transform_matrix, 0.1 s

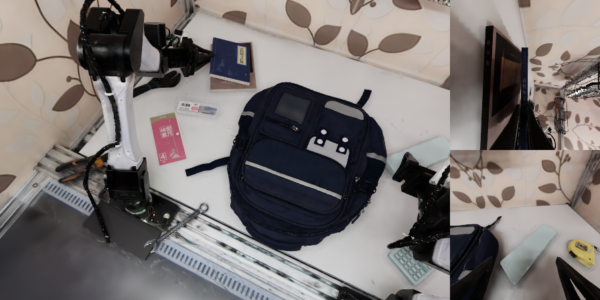R 360 -297 94, 96 5 -28, 3 -100 -8, 93. L 484 347 69, 73 -63 -28, 19 -20 96, 9. Camera -122 2 706, 44 22 -87, 43 -90 0
right matrix: 0.281 0.032 0.959 0.360 -0.070 -0.996 0.053 -0.297 0.957 -0.082 -0.277 0.094; gripper: 0.093
left matrix: 0.659 0.194 0.727 0.484 0.752 -0.199 -0.628 0.347 0.023 0.961 -0.277 0.069; gripper: 0.009

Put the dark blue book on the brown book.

right matrix: 0.280 0.032 0.959 0.360 -0.070 -0.996 0.054 -0.297 0.957 -0.082 -0.277 0.094
left matrix: 0.614 0.143 0.776 0.503 0.782 -0.239 -0.575 0.354 0.103 0.960 -0.259 0.067; gripper: 0.000
